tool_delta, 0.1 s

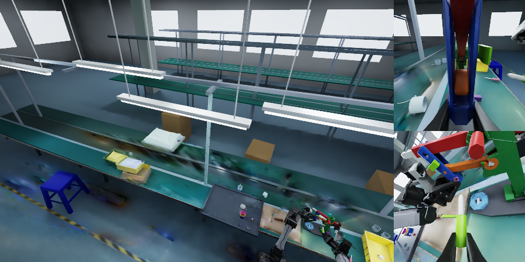R 1087 1597 844, -12 32 94, 74 66 -13, 14. L 1091 1607 1000, 93 -7 -36, -36 0 -93, 29. Camera 1754, 0 54 84, 100 0 0

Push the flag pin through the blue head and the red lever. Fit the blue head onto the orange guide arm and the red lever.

R513483506483493503486 L500500500500500500471
